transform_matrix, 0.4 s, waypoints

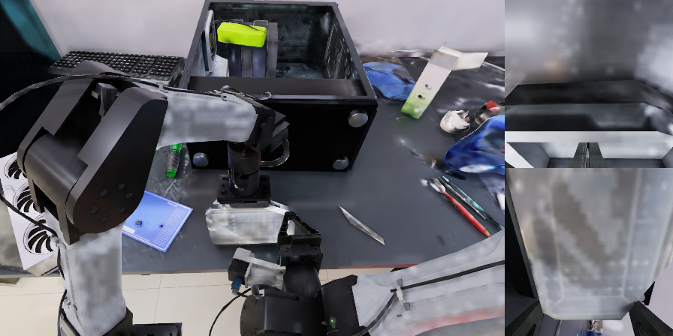R 170 -69 85, 97 7 -24, 24 0 97, 80. L 237 13 35, -16 2 -99, -3 -100 -1, 4. Camera -67 10 564, 63 -3 -77, -3 -100 1
right matrix: -0.065 0.237 0.969 0.170 0.998 -0.001 0.067 -0.069 0.017 0.971 -0.237 0.085; gripper: 0.080
left matrix: 0.986 -0.031 -0.163 0.237 -0.028 -0.999 0.020 0.013 -0.163 -0.015 -0.986 0.035; gripper: 0.004

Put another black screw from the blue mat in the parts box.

right matrix: -0.066 0.239 0.969 0.170 0.998 -0.001 0.068 -0.069 0.017 0.971 -0.239 0.085; gripper: 0.070
left matrix: 0.989 -0.030 -0.145 0.239 -0.029 -1.000 0.011 0.011 -0.145 -0.007 -0.989 0.039; gripper: 0.000
